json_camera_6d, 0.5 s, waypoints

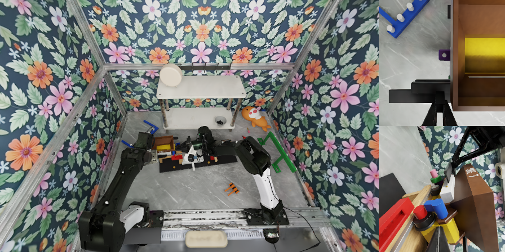R -70 133 894, -97 22 5, -21 -82 -52, 0. L -210 169 818, -7 23 97, 99 -10 9, 9. Camera 908, 0 -63 -78
{"right": {"position": [-0.070, 0.133, 0.894], "rotation": [0.075, 0.520, -0.851, -0.215, -0.825, -0.523], "gripper": 0.000}, "left": {"position": [-0.210, 0.169, 0.818], "rotation": [-0.121, -0.968, 0.221, 0.990, -0.103, 0.091], "gripper": 0.009}}

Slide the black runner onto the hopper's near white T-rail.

{"right": {"position": [-0.070, 0.133, 0.894], "rotation": [0.075, 0.520, -0.851, -0.213, -0.825, -0.523], "gripper": 0.000}, "left": {"position": [-0.205, 0.168, 0.818], "rotation": [-0.114, -0.970, 0.213, 0.992, -0.098, 0.085], "gripper": 0.000}}
